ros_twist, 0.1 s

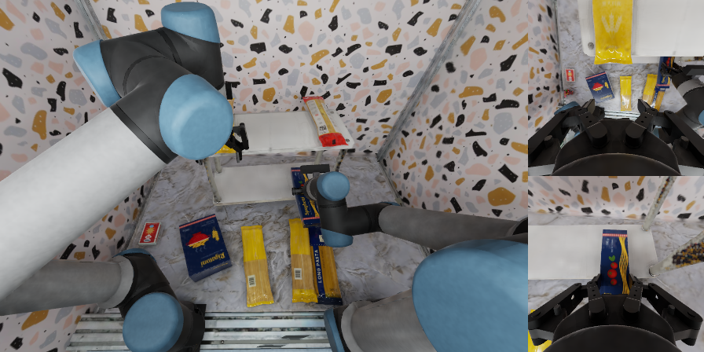R 425 -113 129, 54 5 -84, 8 -100 0, 53. L 313 164 416, 0 0 -100, 9 -100 0, 85. Camera -56 64 794, 64 -2 -77, -1 -100 2

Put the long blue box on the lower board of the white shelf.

right_twist: {linear: {x: 0.192, y: 0.013, z: -0.015}, angular: {x: 0.00, y: 0.00, z: 0.00}}
right_gripper: {position: 0.013}
left_twist: {linear: {x: 0.000, y: 0.000, z: 0.000}, angular: {x: 0.00, y: 0.00, z: 0.00}}
left_gripper: {position: 0.085}
